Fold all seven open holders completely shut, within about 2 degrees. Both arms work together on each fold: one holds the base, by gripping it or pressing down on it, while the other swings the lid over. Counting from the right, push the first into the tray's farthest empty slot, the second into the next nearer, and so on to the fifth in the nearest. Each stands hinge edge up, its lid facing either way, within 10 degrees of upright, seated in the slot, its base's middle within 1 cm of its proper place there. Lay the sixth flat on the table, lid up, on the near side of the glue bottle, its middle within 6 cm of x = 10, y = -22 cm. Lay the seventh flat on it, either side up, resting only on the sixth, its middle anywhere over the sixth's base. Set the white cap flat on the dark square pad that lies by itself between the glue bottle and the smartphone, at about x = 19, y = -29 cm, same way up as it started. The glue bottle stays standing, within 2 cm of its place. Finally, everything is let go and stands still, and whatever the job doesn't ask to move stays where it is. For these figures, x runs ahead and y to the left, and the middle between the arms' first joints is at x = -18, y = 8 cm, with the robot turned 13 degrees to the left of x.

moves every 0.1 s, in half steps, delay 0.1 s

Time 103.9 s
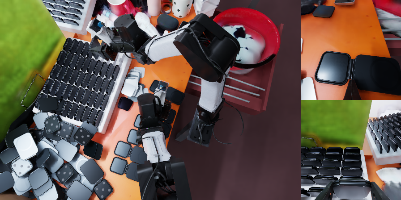C573 R446665355410533528529499596058 L513693311532562572592498461000

R497524502 L493428500511500502500
R495522503 L492420505514502503500
R495520503 L504420509520510506500
R495520503 L516426511525518510500
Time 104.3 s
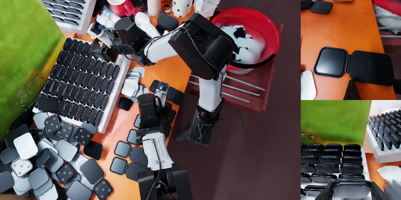C573 R446669355410534528529499596058 L514691308532565569592496461000

R496520500 L528432510530526514500
R497520499 L540436507531532515500
R497516499 L545436507533536514500
R498514501 L544432510538536514500
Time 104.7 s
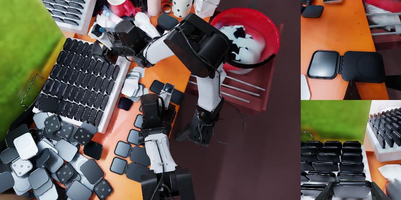C573 R446672355410534528529499596058 L518691307536565567588501452000

R498510501 L543430511540536514500
R500508500 L543430511540536514500
R500504500500502500514 L539428513539534513500
R500502500500502500511 L534426516539532513500
